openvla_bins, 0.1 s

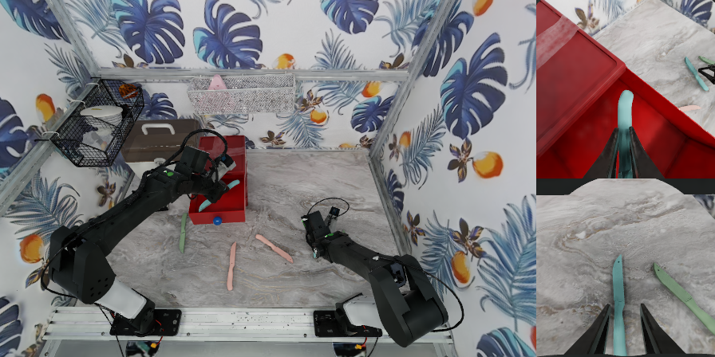R 210 210 893, 29 6 95, 89 34 -30, 39. L -146 34 823, 45 13 88, 71 54 -44, 16. Camera 872, 0 -63 -78

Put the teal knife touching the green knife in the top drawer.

130 128 133 128 128 128 105 128 131 132 128 128 128 0
